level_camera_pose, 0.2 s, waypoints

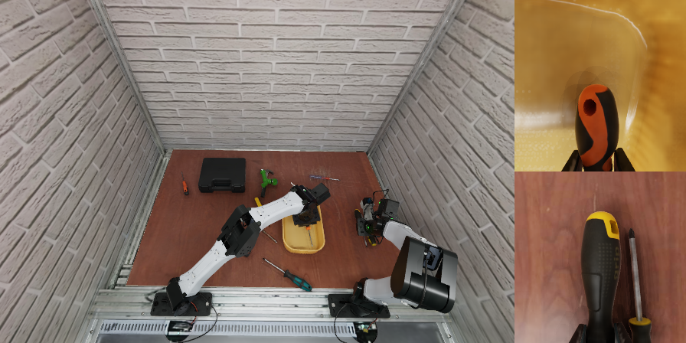R 452 860 407, 5 89 46, 100 -4 -3, 21. L 220 852 420, 25 96 10, 96 -25 7, 21. Camera 891, 1 77 63, 100 -1 0
R613715352505589546600496497021 L555713355525596510596475507021

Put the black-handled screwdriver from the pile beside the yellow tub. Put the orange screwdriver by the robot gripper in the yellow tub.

R611717352501588547600500499000 L556716356525596509596474506000
